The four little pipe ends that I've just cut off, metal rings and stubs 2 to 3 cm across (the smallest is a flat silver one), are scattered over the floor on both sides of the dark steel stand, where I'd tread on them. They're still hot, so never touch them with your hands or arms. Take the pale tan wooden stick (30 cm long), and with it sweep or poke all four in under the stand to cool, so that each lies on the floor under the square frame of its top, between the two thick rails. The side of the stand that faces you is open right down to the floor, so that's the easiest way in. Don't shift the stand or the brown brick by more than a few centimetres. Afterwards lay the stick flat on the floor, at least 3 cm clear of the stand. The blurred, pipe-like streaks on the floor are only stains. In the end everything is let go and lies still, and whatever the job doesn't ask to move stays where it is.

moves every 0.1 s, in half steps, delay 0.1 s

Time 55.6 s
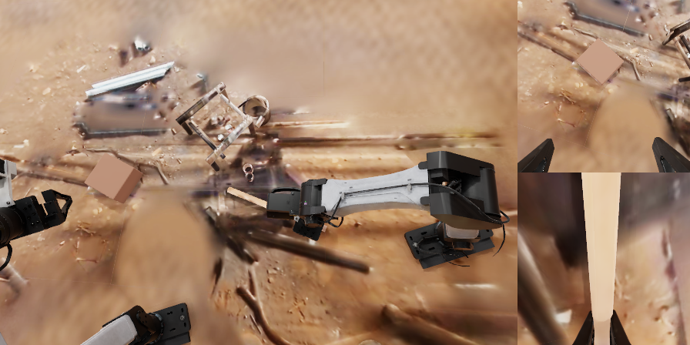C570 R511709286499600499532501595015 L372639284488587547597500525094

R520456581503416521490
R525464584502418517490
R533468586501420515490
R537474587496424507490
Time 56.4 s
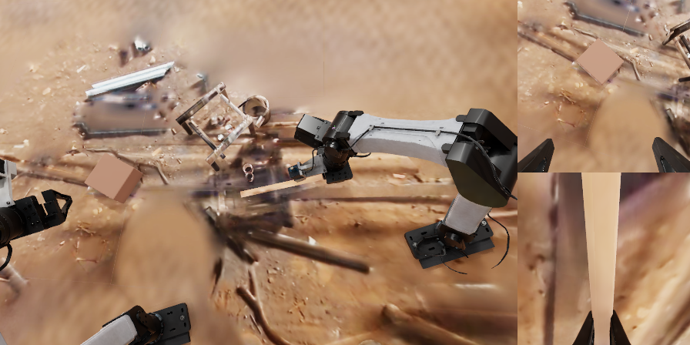C570 R525705318497600496475504597015 L372639284488587547597500525094

R494496534498478508490
R484510525507490506490
R476522525513498507490
R478516513511502505490
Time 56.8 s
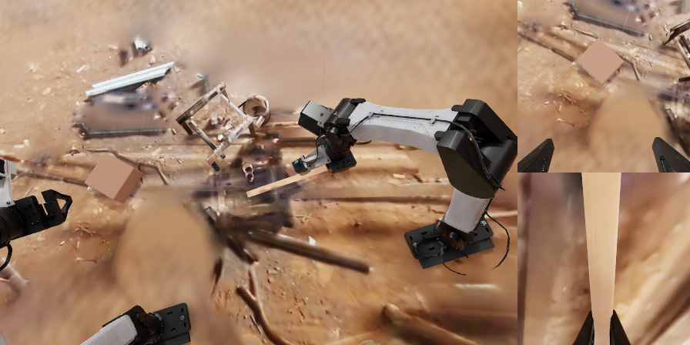C570 R526708324497600498468501595015 L372639284488587547597500525094

R490508498504502501490
R494498490
R494496490
R494496490
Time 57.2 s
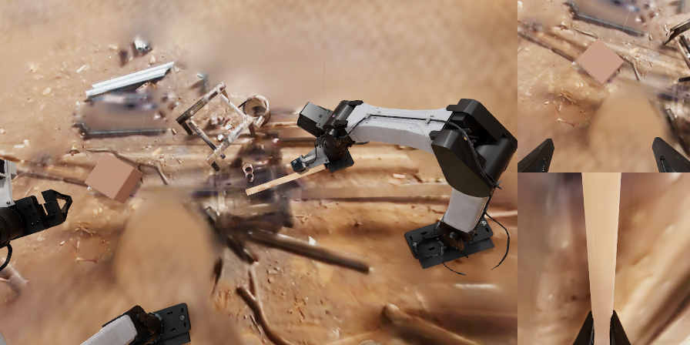C570 R526709324498600499468500595015 L372639284488587547597500525094

R494496490
R494496490
R494496490
R494496490
R494496490
R496496493
R497496495
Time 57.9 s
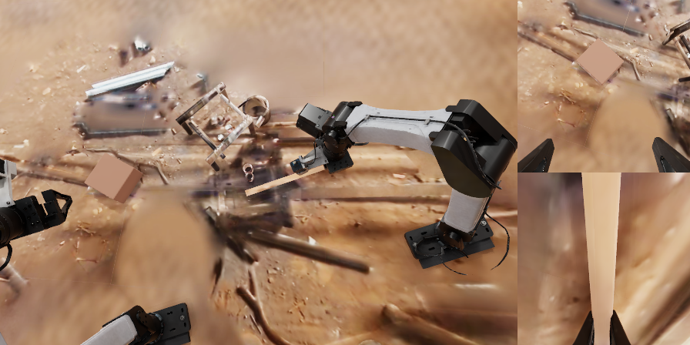C570 R525709324498600499468500595015 L372639284488587547597500525094

R499496496
R499496496
R499496496
R497496495
R499496498
R499496498
R499496498
R499496498
R499496498
R499496498
R499496498
R498496500
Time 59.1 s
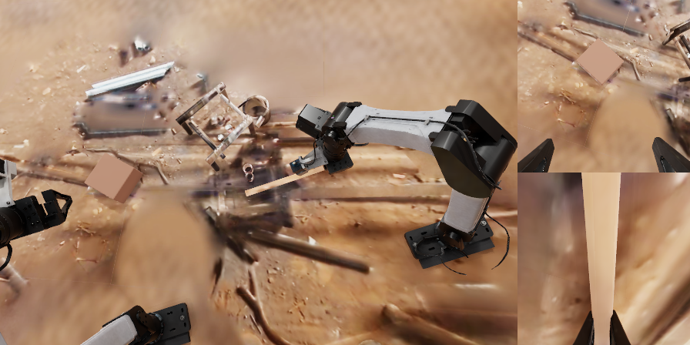C570 R525709323498600499469501595015 L372639284488587547597500525094

R498496500
hold
hold
R506498501506502483490
R512500501511502463490
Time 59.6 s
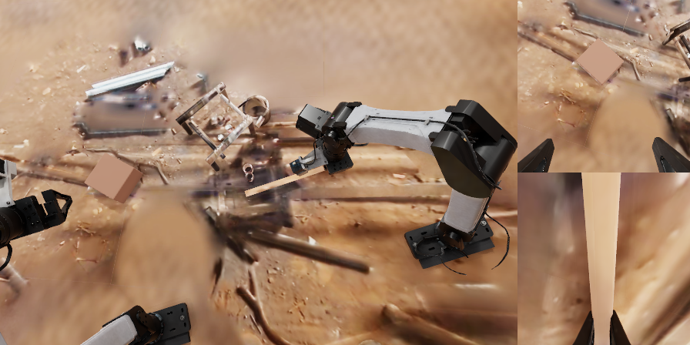C570 R525708322501600499469502595015 L372639284488587547597500525094

R511500507513500464490
R513504513511498470490
R524504522505494479490
R524504528504488484490
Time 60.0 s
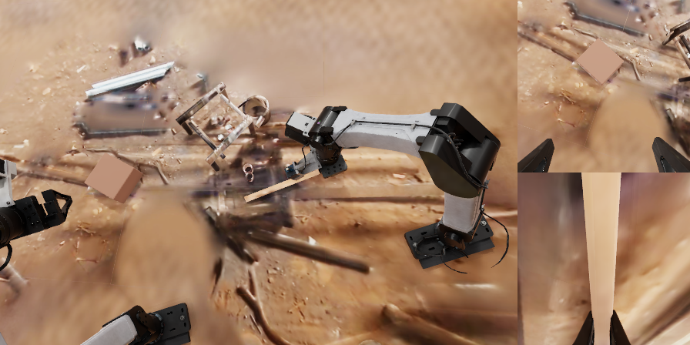C570 R524707322509600501467502595015 L372639284488587547597500525094

R524508547502486484490
R526510564501486486490
R518508570501488486490
R515508565501490486490
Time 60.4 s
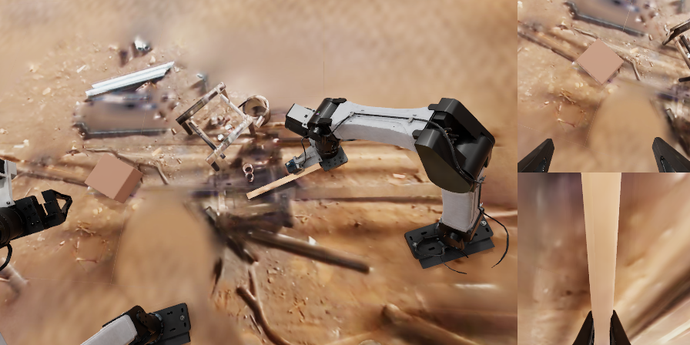C570 R525707329511599501464503593015 L372639284488587547597500525094

R506508563501486486490
R501508564499484485490
R499508574499482485490
R498510580497482485490
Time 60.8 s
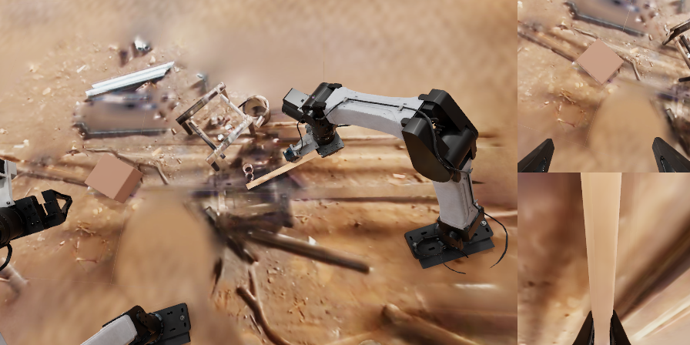C570 R522707338512599502459503591015 L372639284488587547597500525094

R497510583497486485490
R495510583497488485490
R494510577499498487490
R495512567499508487490
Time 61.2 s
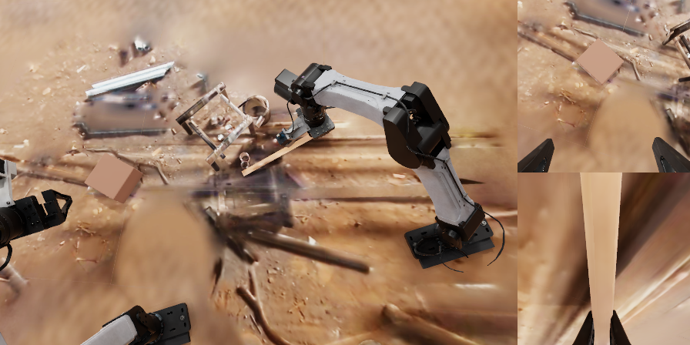C570 R517707353513599503455503589015 L372639284488587547597500525094

R497512547500528490490
R501514529502544490490
R500508498503552495490
R493504476504556499490
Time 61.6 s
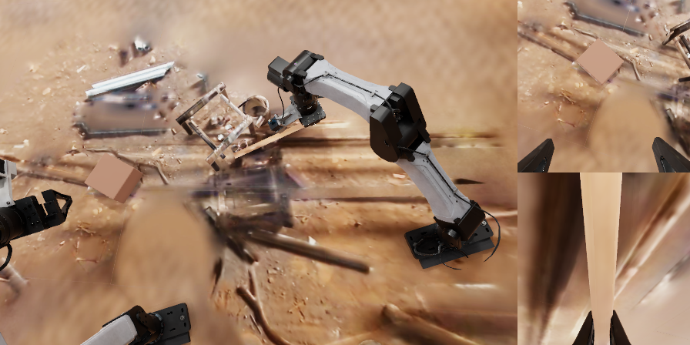C570 R514707358513599502473501596015 L372639284488587547597500525094

R478506462504556507490
R465504455505556514490
R464492452507556512490
R468484453505554512490
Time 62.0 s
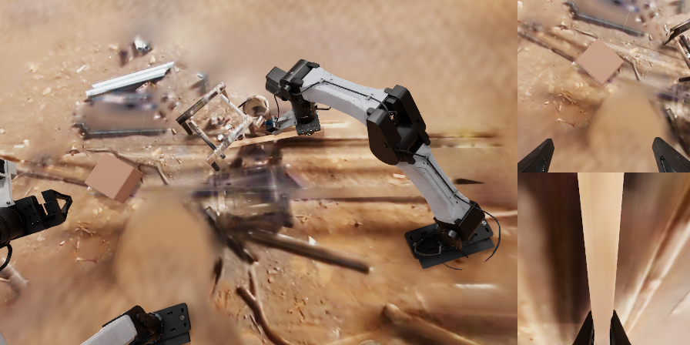C570 R511711350513599497494503600015 L372639284488587547597500525094

R476482462504546509490
R481480467504538507490
R487480478505526505490
R491480486505516503490
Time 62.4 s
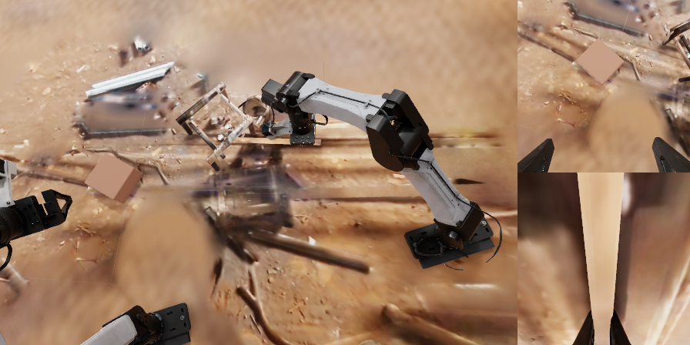C570 R509711342512599494513504599015 L372639284488587547597500525094

R492480498505508503490
R492482506507504504490
R505480503510502500490
R517476498515500497490
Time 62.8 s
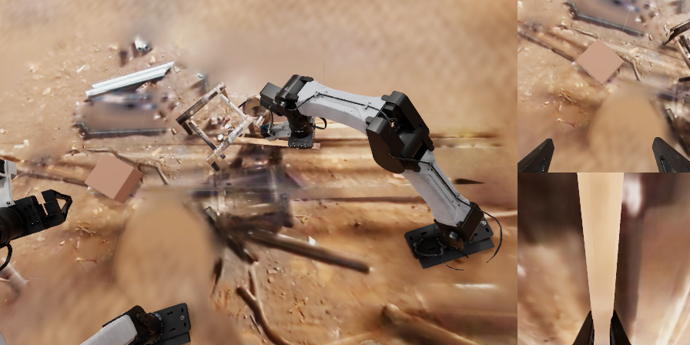C570 R509711341512599494516504599015 L372639284488587547597500525094

R548470499516496493490
R571462504516490492490
R584460512516488493490
R586460518515484495490
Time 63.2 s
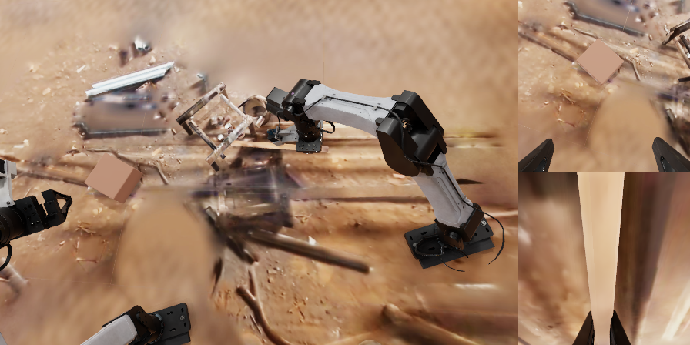C570 R518708336517599496513502599015 L372639284488587547597500525094

R572468519514482501490
R556474513515480506490
R534486502512474511490
R520492492509470514490
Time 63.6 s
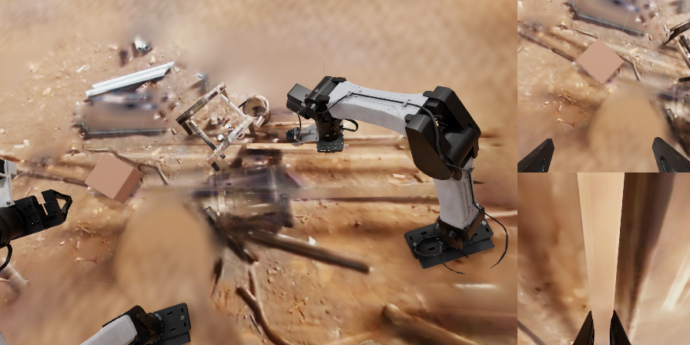C570 R530705334517599498507500600015 L372639284488587547597500525094

R506498485506468520490
R500504475503468523490
R497508479502476519490
R495508486503482515490
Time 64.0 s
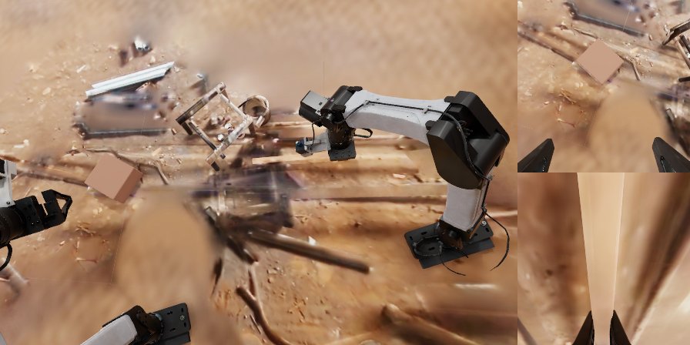C570 R534706328511599499494502600015 L372639284488587547597500525094

R496524501505490503490
R503538507506496493490
R504526509506498491490
R506516508505500489490
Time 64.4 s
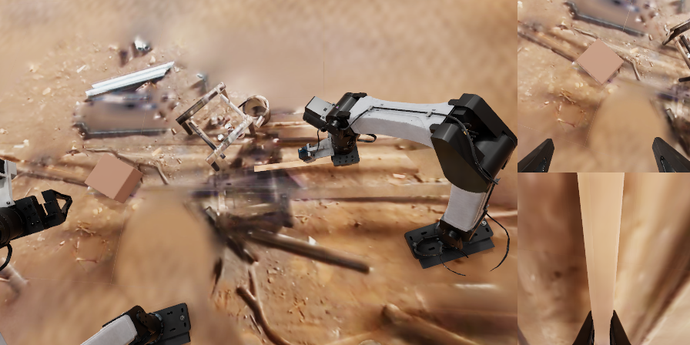C570 R534709328510599499491502600015 L372639284488587547597500525094

R509510506502502490490
R507508506502502492490
R507508506501500494490
R504508507503500495490
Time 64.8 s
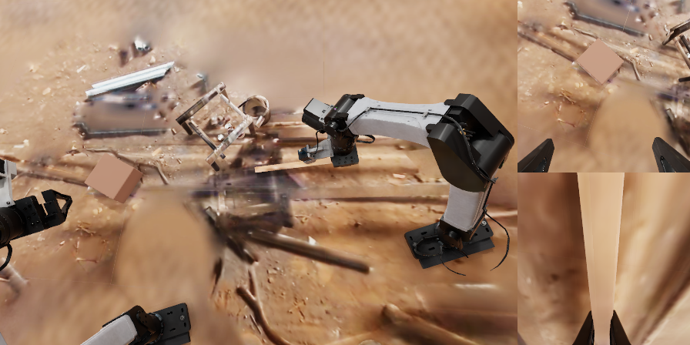C570 R534709327511599499492502600015 L372639284488587547597500525094

R504508507503500495490
R504508507503500495490
R504508507501500494490
R504508507501500494490
R505508505
R503506505
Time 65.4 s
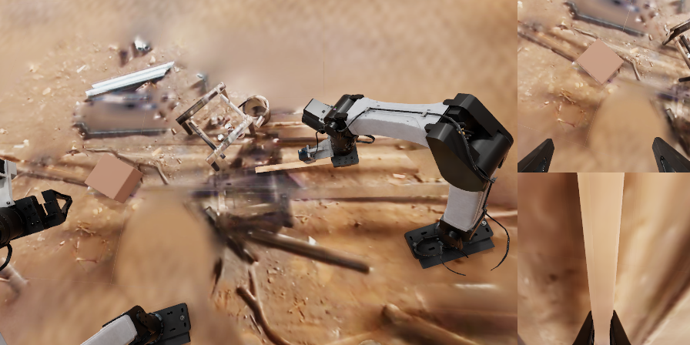C570 R535710328512599499492502600015 L372639284488587547597500525094

R503504507
R503504507
R503504507
R503504505
R503504505
R501502504
R501502504
R501502504
R501502504
R501502504
R499502504
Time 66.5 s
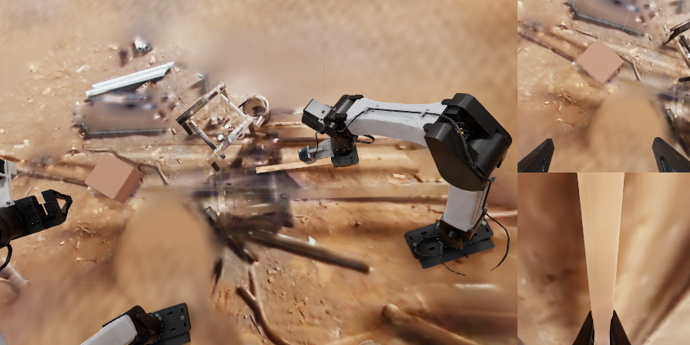C570 R535710328514599500492502600015 L372639284488587547597500525094

hold
hold
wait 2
R500484490500512498490
R499470477501524496490
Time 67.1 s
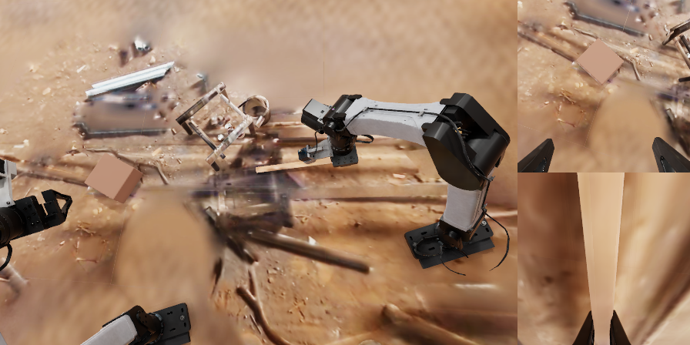C570 R535710328514599499493502600015 L372639284488587547597500525094

R485460451498548500490
R471454431493566504490
R457450420496582507490
R448446416498592508490
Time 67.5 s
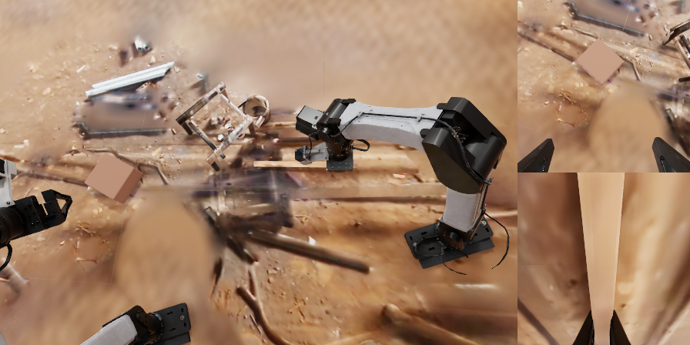C570 R531707320516598494517503599015 L372639284488587547597500525094

R440458416501592506490
R437472417501590502490
R441486429500578502490
R446494440500566500490
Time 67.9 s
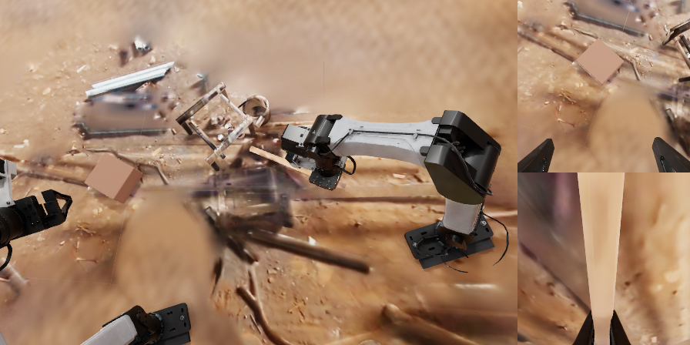C570 R521703307513599491553501585015 L372639284488587547597500525094

R454504460500546502490
R460512476499528504490
R465522494500514508490
R461532507501504515490
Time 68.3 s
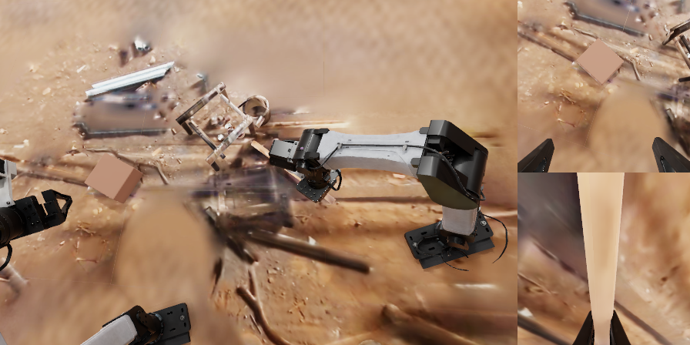C570 R516705302512599489567500575015 L372639284488587547597500525094

R480526514504500509490
R504518517504496501490
R514510511
R513508507
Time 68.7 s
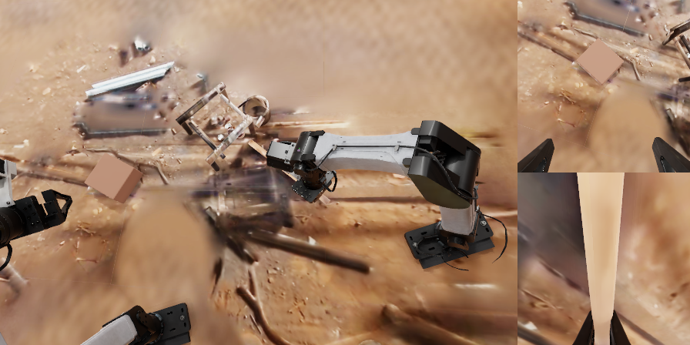C570 R513707303510599490566501575015 L372639284488587547597500525094

R513508505
R511508505
R511508505
R511508505
R511508505
R511508505
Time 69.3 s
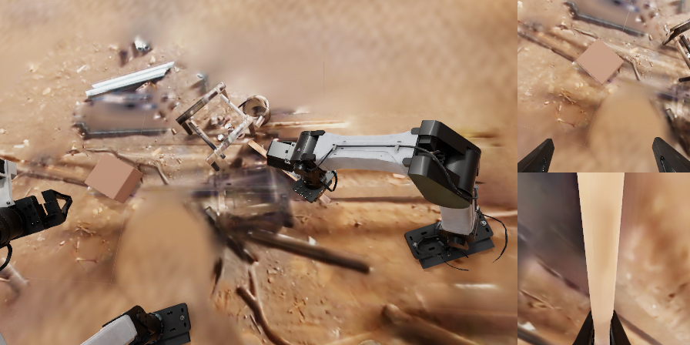C570 R514708303510599490566501575015 L372639284488587547597500525094

R509506504
R503502503
hold
hold
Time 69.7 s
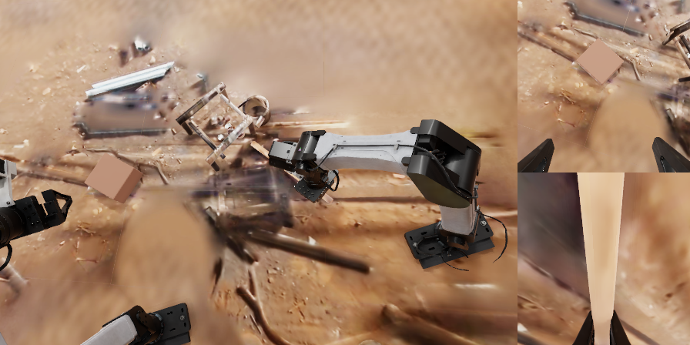C570 R515708303512599490565500576015 L372639284488587547597500525094

hold
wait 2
R500500500495498495490
R504500499488498489490
R504500501488498489490
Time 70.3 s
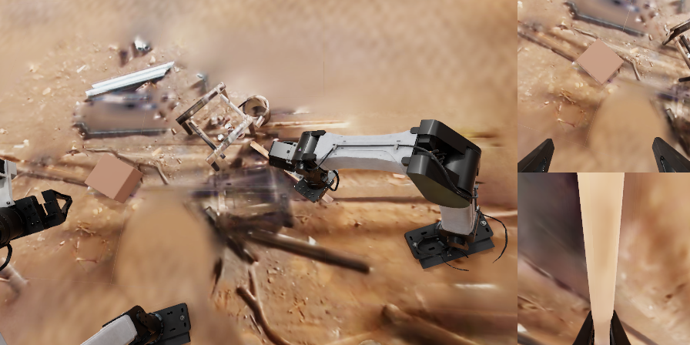C570 R515709304513599489565500576015 L372639284488587547597500525094

R503496503490498491490
R500496508492498490490
R492496517492498490490
R481498528494498490490
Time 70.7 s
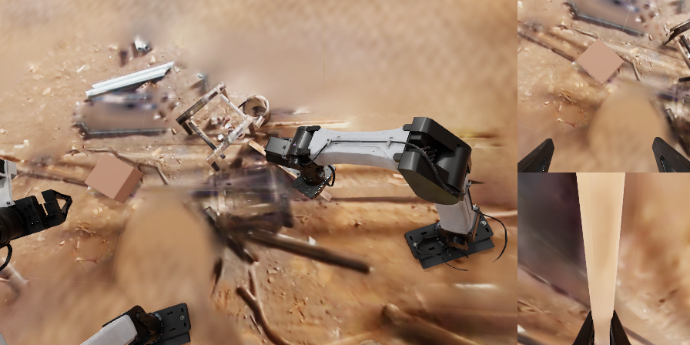C570 R513708306515598488564500577015 L372639284488587547597500525094

R476498531494500492490
R477498529496500493490
R478498526497500493490
R486496517497500493490
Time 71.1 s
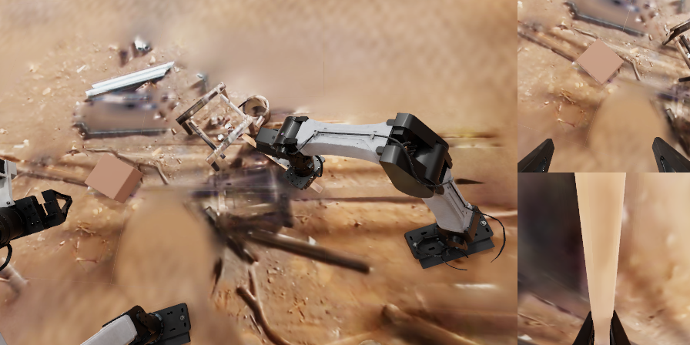C570 R507709312515598487564500577015 L372639284488587547597500525094

R489496512
R496498507497500495490
R499498504
R497494495503502507490
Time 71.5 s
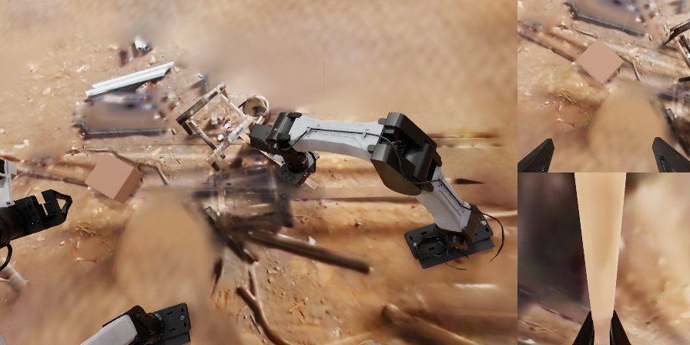C570 R505709314516598488564499577015 L372639284488587547597500525094

R492490490507504514490
R508482465503508513490
R524466442498512510490
R532454425496512509490
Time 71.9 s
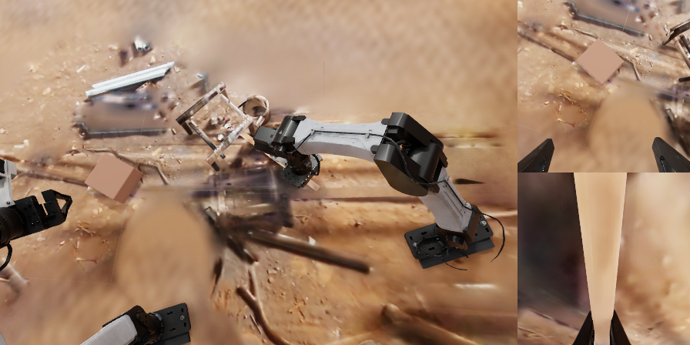C570 R509710311515598488565499576015 L372639284488587547597500525094

R531452421493510511490
R524458425497510514490
R516466434499512514490
R505478433503512515490
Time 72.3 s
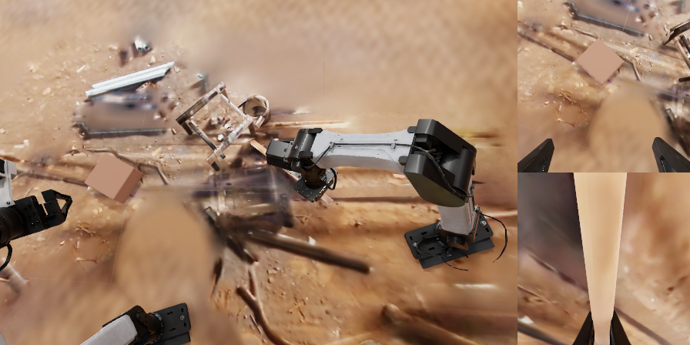C570 R517706300513598486567501574015 L372639284488587547597500525094

R498484432505514515490
R497490427507512516490
R497494427507512516490
R495496441505508515490
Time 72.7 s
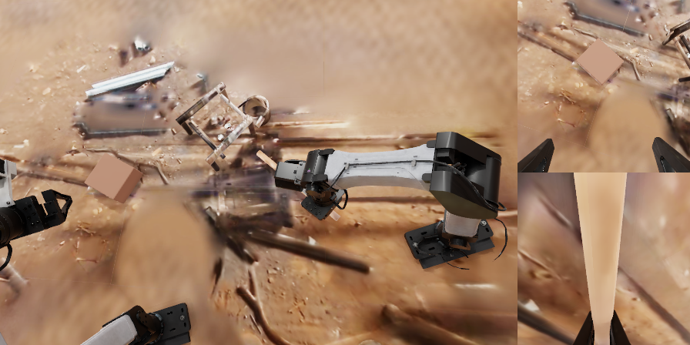C570 R520707288511599489568501573015 L372639284488587547597500525094

R494498455501506513490
R491514475496504507490
R493528484494502501490
R499518498497500497490
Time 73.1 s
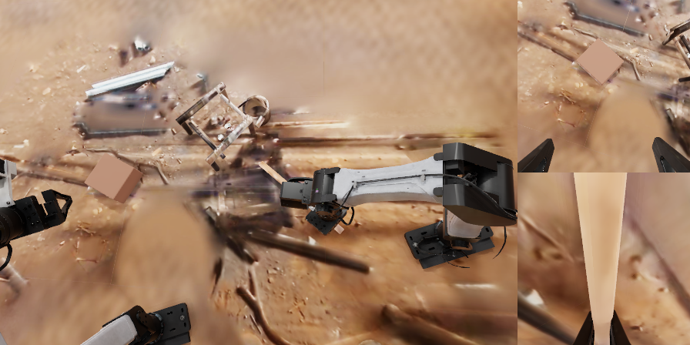C570 R520709283509599490568501573015 L372639284488587547597500525094

R504508507501500494490
R506500508
R503496505
R503496503
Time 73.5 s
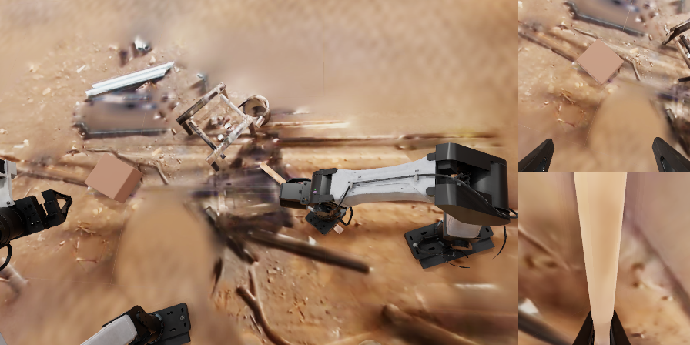C570 R521711284510599490568501573015 L372639284488587547597500525094

R502496500
R502496500
R502496500
R502496500
R502496500
R502496500
hold
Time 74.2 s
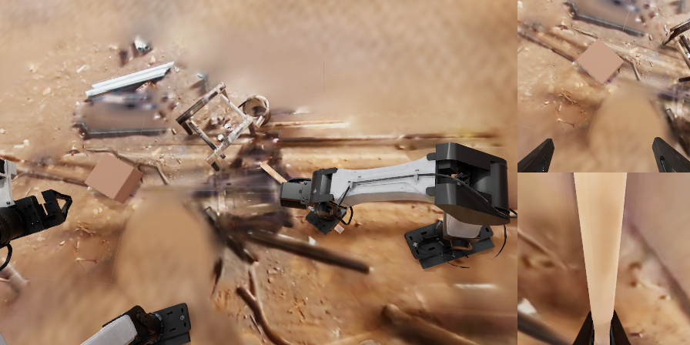C570 R521711284511599490568500573015 L372639284488587547597500525094

R498496501
R496496501
R496496501
R496496501
R496496501
R494496501
R494496501
R494496501
R494496501
R494498501
R496498501
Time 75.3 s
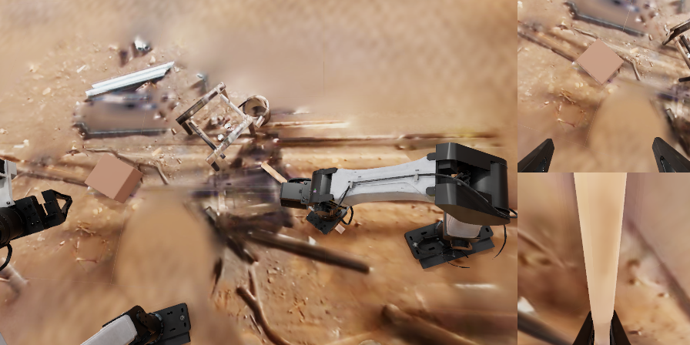C570 R521710284512599490568500573015 L372639284488587547597500525094

hold
hold
hold
R498498500500500500540
R498498500500500500540
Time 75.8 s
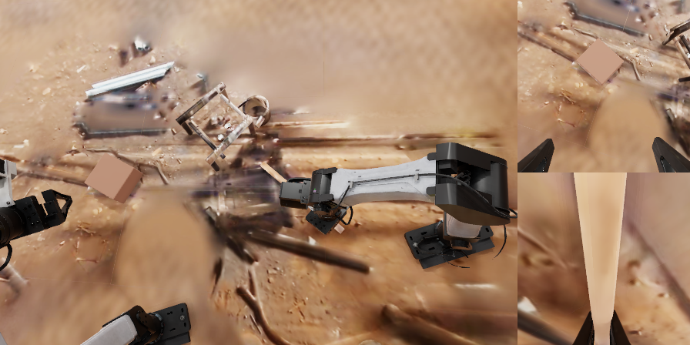C570 R521710284512599490568500573024 L372639284488587547597500525094

R500488500500500500540
R500478500500500500540
R505446503498500500536
R509416506500500500518
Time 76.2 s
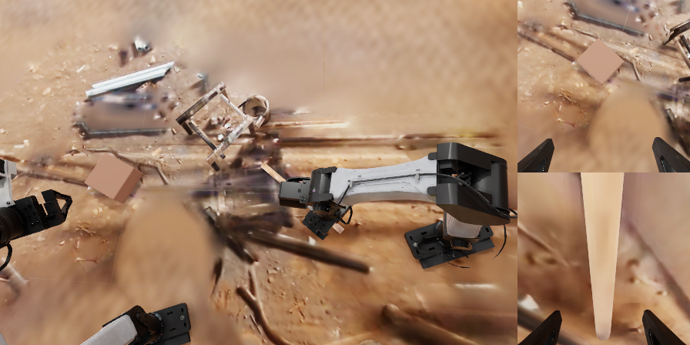C570 R521707284512599490568499573093 L372639284488587547597500525094

R528378521
R546352533
R574350550
R597362560
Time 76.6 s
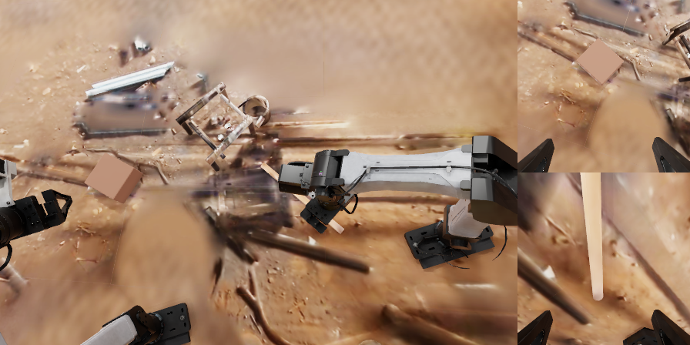C570 R524686292507599491570502571094 L372639284488587547597500525094

R607390558496494491500
R606410554496492491500
R589432542496490493500
R575444532497490495500
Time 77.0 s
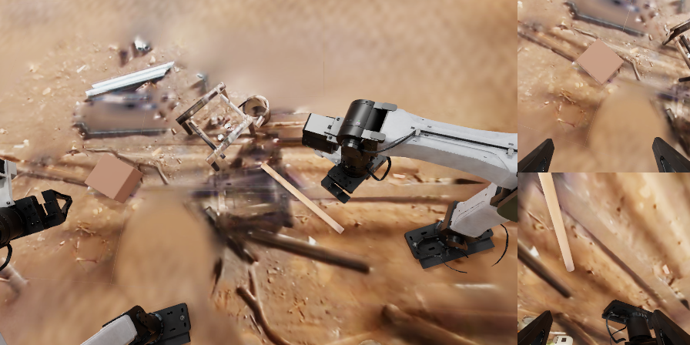C570 R537673303510599490571500570094 L372639284488587547597500525094

R554458517497490497500
R537468509498490500500
R523478499498492500500
R518482492498494500500
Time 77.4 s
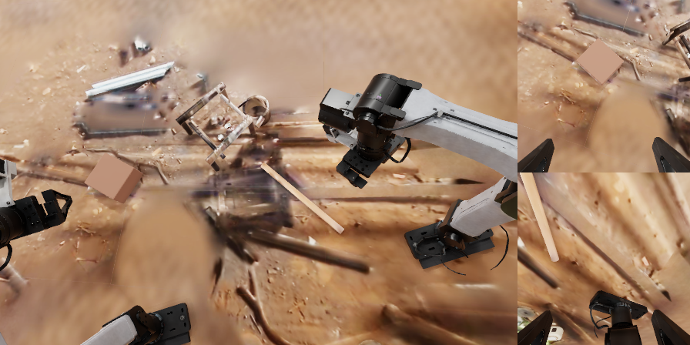C570 R541670306511599490569500572094 L372639284488587547597500525094

R515484489
R515486489
R515486489
R515486489
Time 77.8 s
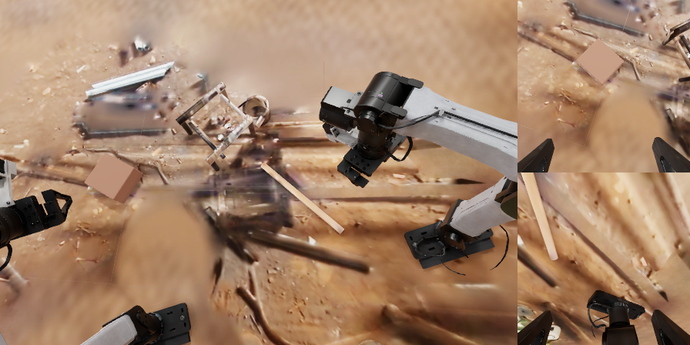C570 R541669306511599490568500573094 L372639284488587547597500525094

R515488489
R515488489
R515488489
R515490489
R514490491
R514490491
R515490489
R513490489
R513490489
R515490489
R515492489
R515492489
R513492489
R515492489
R515492489
R515492489
R515492489
R513492489
R513492489
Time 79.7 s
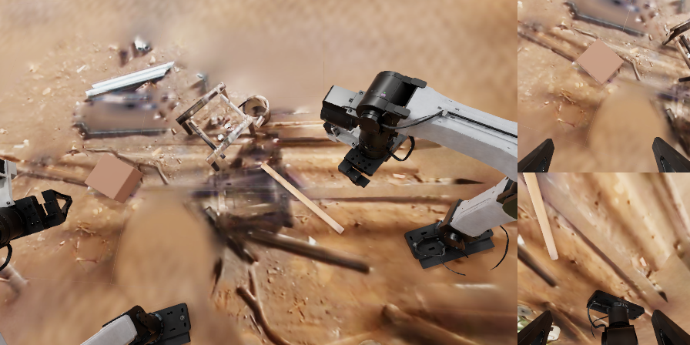C570 R542668306509599491568501573094 L372639284488587547597500525094

R513496489
R512498491497500495500
R512498491497500495500
R512498491497500495500
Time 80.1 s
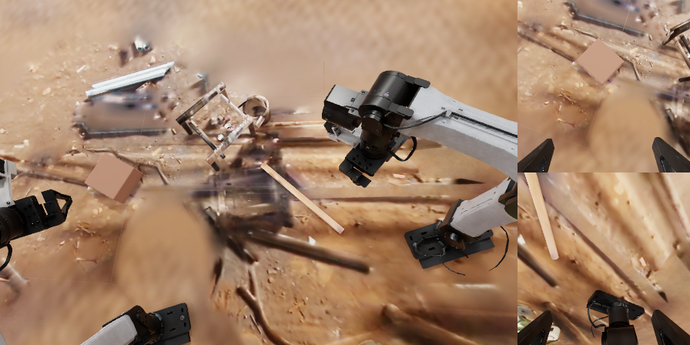C570 R542668306509599491568501573094 L372639284488587547597500525094

R512498491497500495500
R512498491495500495500
R512498491495500495500
R512498491495500495500
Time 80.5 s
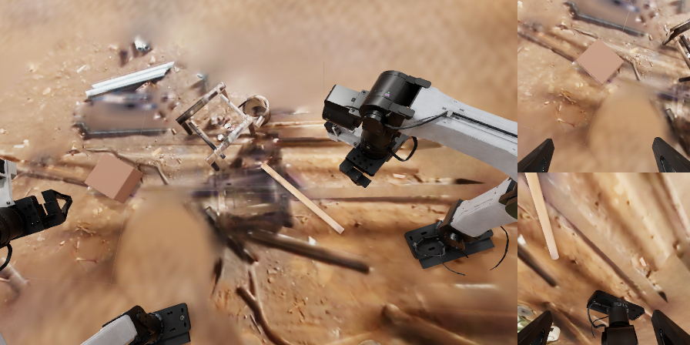C570 R542668306509599491568501573094 L372639284488587547597500525094

R512498491495500495500
R512498491495500495500
R512498491495500495500
R512498491495500495500
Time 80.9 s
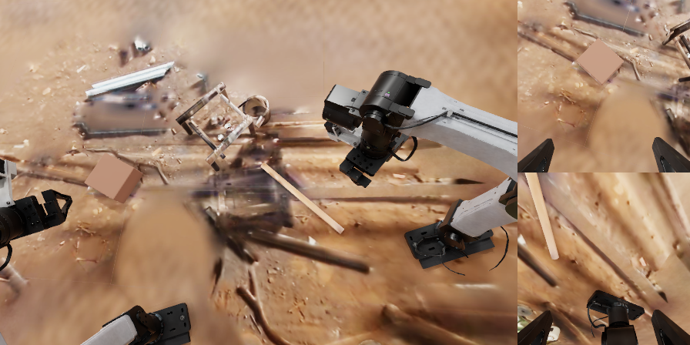C570 R542668306509599491568501573094 L372639284488587547597500525094

R512498491495500495500
